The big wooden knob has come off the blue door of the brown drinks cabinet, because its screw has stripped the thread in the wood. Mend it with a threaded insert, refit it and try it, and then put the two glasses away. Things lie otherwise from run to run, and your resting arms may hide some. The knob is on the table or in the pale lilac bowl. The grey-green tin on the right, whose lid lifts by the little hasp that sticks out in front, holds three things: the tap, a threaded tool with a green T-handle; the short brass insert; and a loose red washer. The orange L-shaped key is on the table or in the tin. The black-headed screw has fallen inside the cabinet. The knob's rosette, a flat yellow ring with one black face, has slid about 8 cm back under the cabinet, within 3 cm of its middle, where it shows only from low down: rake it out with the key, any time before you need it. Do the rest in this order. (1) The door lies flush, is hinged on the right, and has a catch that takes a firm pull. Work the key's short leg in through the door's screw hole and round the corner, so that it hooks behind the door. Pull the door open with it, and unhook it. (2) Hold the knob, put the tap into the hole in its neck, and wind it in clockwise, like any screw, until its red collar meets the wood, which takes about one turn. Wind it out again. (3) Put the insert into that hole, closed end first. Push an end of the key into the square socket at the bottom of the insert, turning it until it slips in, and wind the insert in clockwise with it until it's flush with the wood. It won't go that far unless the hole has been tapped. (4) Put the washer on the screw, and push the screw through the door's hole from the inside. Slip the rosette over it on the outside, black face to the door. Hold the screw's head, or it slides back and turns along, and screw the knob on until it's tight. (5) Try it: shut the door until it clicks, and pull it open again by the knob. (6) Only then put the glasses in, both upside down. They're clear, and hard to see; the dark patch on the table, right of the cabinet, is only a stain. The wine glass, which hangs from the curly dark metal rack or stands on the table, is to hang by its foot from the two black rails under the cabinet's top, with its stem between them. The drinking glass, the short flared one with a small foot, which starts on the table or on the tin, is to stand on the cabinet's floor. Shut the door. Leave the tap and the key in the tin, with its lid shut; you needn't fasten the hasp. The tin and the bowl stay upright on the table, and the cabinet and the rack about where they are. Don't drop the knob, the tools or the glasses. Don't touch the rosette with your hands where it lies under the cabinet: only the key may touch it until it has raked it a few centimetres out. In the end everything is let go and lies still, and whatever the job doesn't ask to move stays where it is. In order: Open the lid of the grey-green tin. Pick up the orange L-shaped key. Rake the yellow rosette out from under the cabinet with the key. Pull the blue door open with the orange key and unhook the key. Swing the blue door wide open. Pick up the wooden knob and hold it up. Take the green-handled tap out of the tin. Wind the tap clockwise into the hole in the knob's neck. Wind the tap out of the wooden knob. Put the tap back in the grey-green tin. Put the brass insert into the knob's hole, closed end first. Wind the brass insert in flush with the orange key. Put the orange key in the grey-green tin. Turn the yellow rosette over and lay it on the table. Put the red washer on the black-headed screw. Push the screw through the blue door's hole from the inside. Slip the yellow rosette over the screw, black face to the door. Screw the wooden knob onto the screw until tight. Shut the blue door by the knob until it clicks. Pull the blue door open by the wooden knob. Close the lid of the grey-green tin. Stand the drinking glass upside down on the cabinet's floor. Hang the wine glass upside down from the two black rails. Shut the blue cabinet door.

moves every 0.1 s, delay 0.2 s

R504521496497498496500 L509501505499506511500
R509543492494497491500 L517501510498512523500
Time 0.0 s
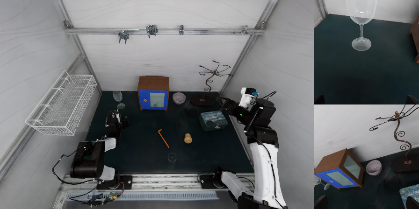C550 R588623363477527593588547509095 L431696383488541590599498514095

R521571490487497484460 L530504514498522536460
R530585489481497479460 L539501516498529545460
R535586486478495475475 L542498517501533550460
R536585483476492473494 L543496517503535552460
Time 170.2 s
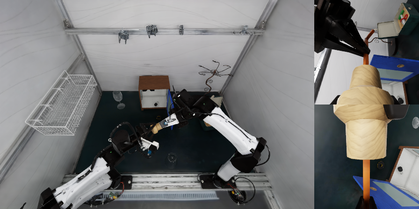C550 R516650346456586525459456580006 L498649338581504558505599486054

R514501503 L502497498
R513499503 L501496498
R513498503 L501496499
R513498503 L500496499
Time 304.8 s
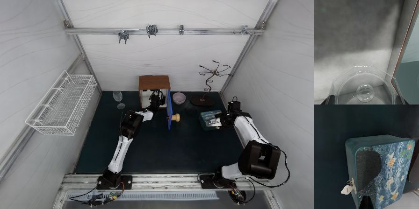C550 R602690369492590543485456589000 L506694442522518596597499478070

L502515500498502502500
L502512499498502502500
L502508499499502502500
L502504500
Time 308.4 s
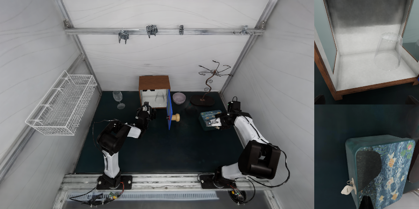C550 R602690369492590543485456589000 L481690404511521597599502488094

L430482491502487499500
L432486490501488499500
L432488495501489499500
L432492500500489500500
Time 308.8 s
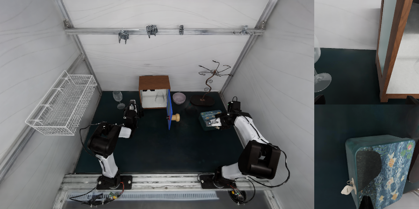C550 R602690369492590543485456589000 L455686404493519598600501507094

L439494510500490500500
L447492519501491500500
L469495521501495501500
L485504516498498501500
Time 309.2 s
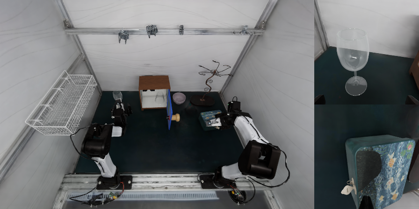C550 R602690369492590543485456589000 L431684407478517596598500522094

L498508506497500501500
L502505502
L502501500
L502499499
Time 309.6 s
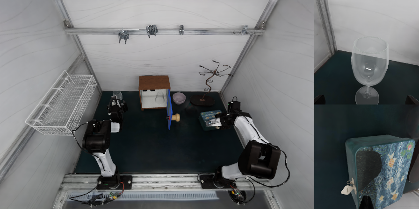C550 R602690369492590543485456589000 L424684412474517595596500526094

L502499499
L502499499
L501499499
L501498499
L501497500
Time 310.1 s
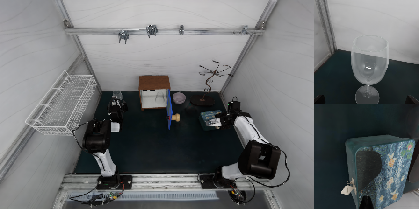C550 R602690369492590543485456589000 L424684412474517595597500526094

L501496500
L501495500
L501495500
L501495500
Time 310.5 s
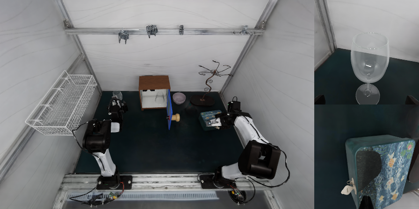C550 R602690369492590543485456589000 L424685412474519595597501526094

L500496514
L499498529
L496503540500501500500
L494519541496501500500
L492530535493501500500
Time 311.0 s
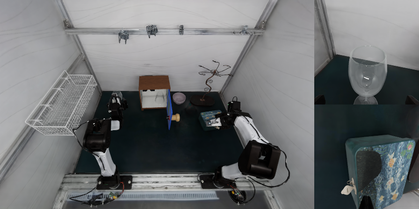C550 R602690369492590543485456589000 L424680418474514596597500526094

L490531531493500500500
L489526521495499500500
L489522514496499499500
L491520506496499499500
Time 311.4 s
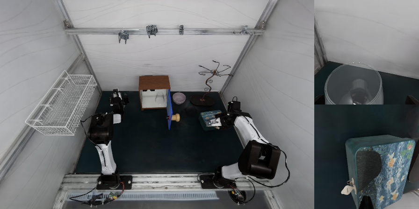C550 R602690369492590543485456589000 L424682430476514596597500524094

L493518503497499499500
L494518501497499499500
L495519501497499499500
L495518501497499500500
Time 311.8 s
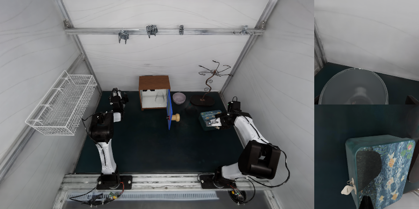C550 R602690369492590543485456589000 L422682432476515596597500524094

L494518501497499500500
L495515500497499500495
L496507500499499500495
L499501500500500500490
L500499500500500500490
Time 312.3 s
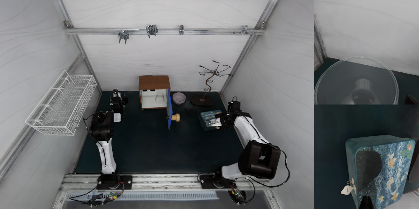C550 R602690369492590543485456589000 L421687433475518595597501525091

L500499500500500500490
L500499500500500500490
L500499500500500500490
L500499500500500500490
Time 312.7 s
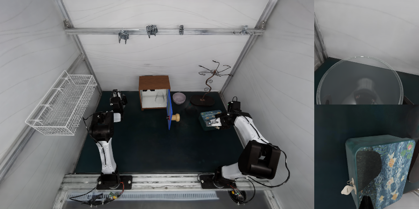C550 R602690369492590543485456589000 L421687433475518595597501525077

L500499500500500500490
L501499500500500500495
L501500500500500500495
L499489493499497499495
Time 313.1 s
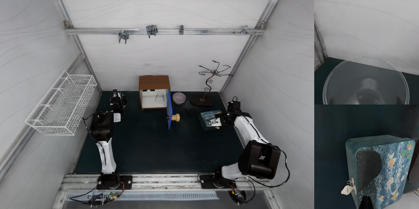C550 R602690369492590543485456589000 L421687433475518595597501525071

L497478487497493498505
L495471469495484496500
L493465453496474495500
L498464441499467496500
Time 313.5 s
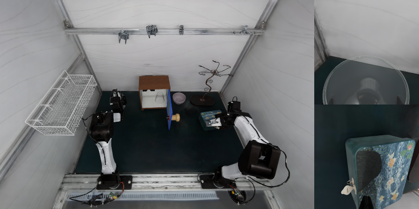C550 R602690369492590543485456589000 L420687431472521594596501528071

L501469437502463497500
L501487436503462499500
L500502435503461501500
L502509437505465503500
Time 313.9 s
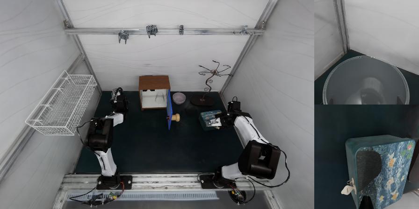C550 R602690369492590543485456589000 L423677417451524584586500551071

L504508439508469504500
L504503454507479503500
L504498468507487502500
L499492481507492500500
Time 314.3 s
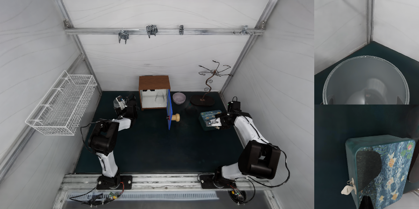C550 R602690369492590543485456589000 L428683402430522568570504571071

L497491486506494500500
L497490489505495500500
L497489491505496500500
L498490491505496500500
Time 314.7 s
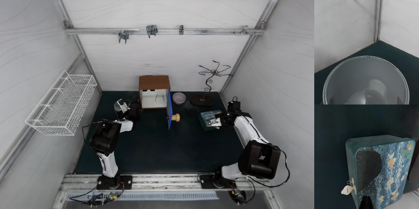C550 R602690369492590543485456589000 L429684397426520564566504575071

L498490491505496500500
L499491492504497499500
L499492495503498499500
L499495498
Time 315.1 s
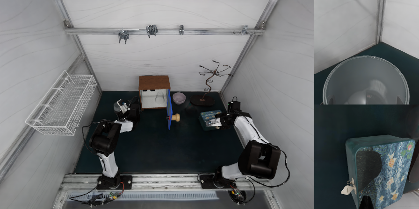C550 R602690369492590543485456589000 L428683396424518563564503577071

hold
L500503500
L500503500
L500503500
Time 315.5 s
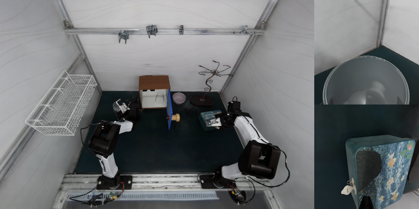C550 R602690369492590543485456589000 L428681395423517562563499578071

L500503500
L500503500
L500502501
hold
hold
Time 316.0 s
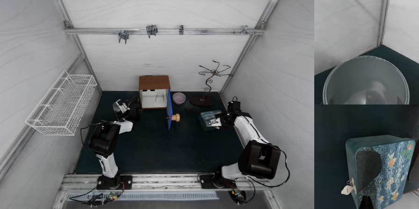C550 R602690369492590543485456589000 L428681395423517562563500578071

hold
L501512502
L501523502
L501525502
L501523501
L501512502
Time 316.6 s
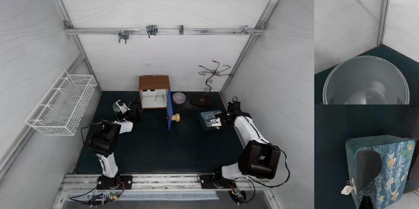C550 R602690369492590543485456589000 L428684395423517562563501578071

L501504503
L501504503
L501505502
L501505502
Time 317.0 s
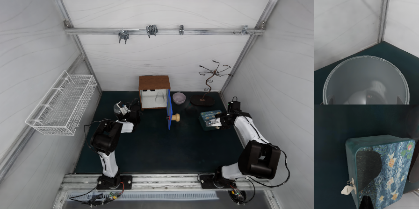C550 R602690369492590543485456589000 L428687395423518562563501578071

L501505502
L500504501
L500503501
L500503500500501500524
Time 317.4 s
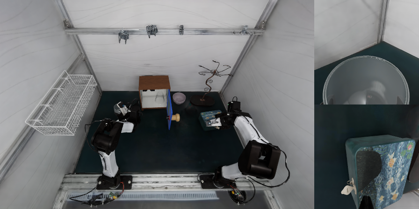C550 R602690369492590543485456589000 L428687395423517562563500578071

L500503500499500501524
L500503499499500501515
L500503499
hold
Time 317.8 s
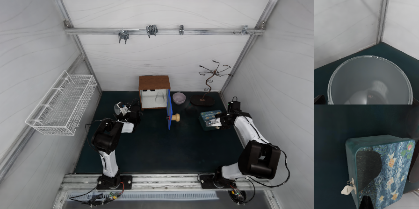C550 R602690369492590543485456589000 L428687395424517562563499578094

hold
hold
hold
hold
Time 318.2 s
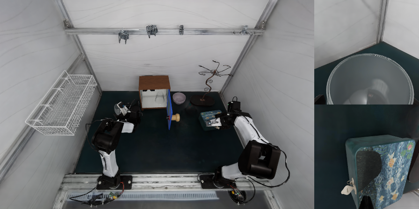C550 R602690369492590543485456589000 L428688395424517562563499578094

hold
L506500488498498501500
L513499477496496502500
L522494473496497502500
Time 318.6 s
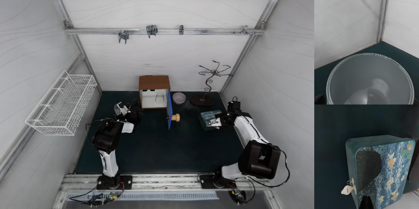C550 R602690369492590543485456589000 L428688395423517562563500578094

L526485473498498502500
L523482478490500510500
L519486482479503518500
L514491488462506531500
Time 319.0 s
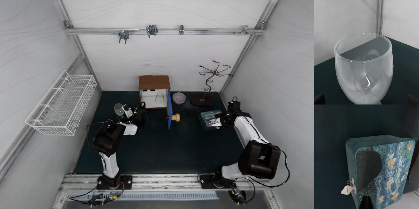C550 R602690369492590543485456589000 L437689389424518562565508576094

L511493493449508542500
L508490496440510549500
L507490497434511554500
L505492498431511556500
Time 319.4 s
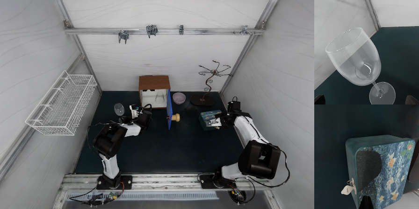C550 R602690369492590543485456589000 L443689386424519562562551560094

L503493498429511557500
L501493499428510558500
L500492500427510557500
L498491501427509557500
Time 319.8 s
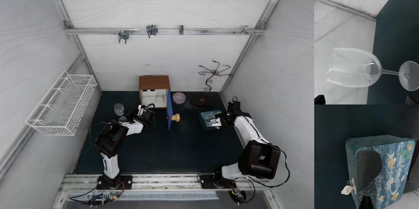C550 R602690369492590543485456589000 L445688386422518560525597503094

L496491502426508556500
L495490503425507556500
L494490506425507555500
L494489503439505545500
